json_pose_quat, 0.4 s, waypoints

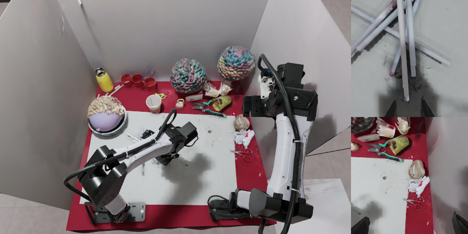R 281 -279 307, 48 -1 -88, -2 -100 0, 92. L 208 52 73, 17 21 -96, 78 -62 0, 25. Camera -96 5 931, 49 -1 -87, -3 -100 -1
{"right": {"position": [0.281, -0.279, 0.307], "rotation": [0.004, 0.969, -0.010, 0.248], "gripper": 0.092}, "left": {"position": [0.208, 0.052, 0.073], "rotation": [0.058, -0.892, -0.431, -0.126], "gripper": 0.025}}

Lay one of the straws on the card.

{"left": {"position": [0.198, 0.047, 0.033], "rotation": [0.050, -0.886, -0.454, -0.084], "gripper": 0.024}}
